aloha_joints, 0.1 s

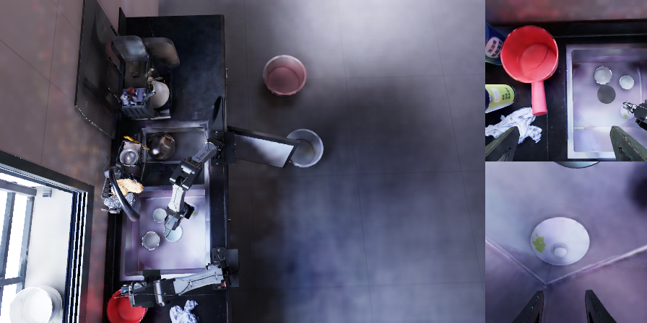R joints 60 134 79 -44 1 2, 178 -2 94, -6 -14 -99, 85 -52 2, 41. L joints 12 77 98 -84 6 12, 275 352 499, 47 0 -88, -1 -100 -1, 92. Camera -120 193 1983, -1 -23 -97, -100 3 0
[0.216, 1.336, 1.710, -1.459, 0.104, 0.207, 1.00, 1.054, 2.337, 1.376, -0.762, 0.013, 0.030, 0.45]

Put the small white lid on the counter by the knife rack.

[0.216, 1.336, 1.710, -1.459, 0.104, 0.207, 1.00, 1.056, 2.361, 1.391, -0.759, 0.002, 0.016, 0.44]
